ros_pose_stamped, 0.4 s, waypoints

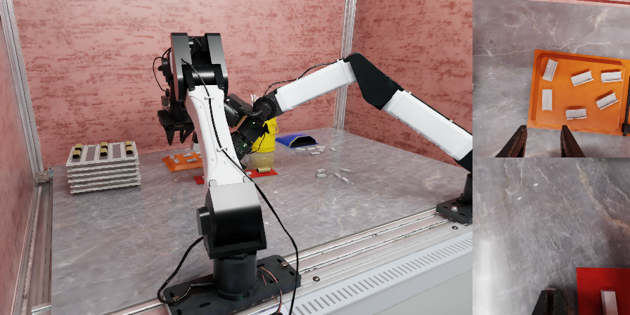R 386 182 18, 9 63 -77, 99 -15 0, 9. L 569 218 87, 42 1 -91, 4 -100 0, 35. Camera -370 485 360, 85 -42 -32, -44 -90 0
right_pose: {position: {x: 0.3864, y: 0.1815, z: 0.0175}, orientation: {x: -0.712, y: -0.615, z: -0.257, w: 0.221}}
right_gripper: {position: 0.0085}
left_pose: {position: {x: 0.5691, y: 0.2177, z: 0.0866}, orientation: {x: -0.977, y: -0.018, z: -0.214, w: 0.003}}
left_gripper: {position: 0.0351}

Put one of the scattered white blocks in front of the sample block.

right_pose: {position: {x: 0.3866, y: 0.1814, z: 0.0311}, orientation: {x: -0.713, y: -0.613, z: -0.258, w: 0.222}}
right_gripper: {position: 0.0360}
left_pose: {position: {x: 0.5685, y: 0.2179, z: 0.0865}, orientation: {x: -0.976, y: -0.017, z: -0.216, w: 0.004}}
left_gripper: {position: 0.0347}
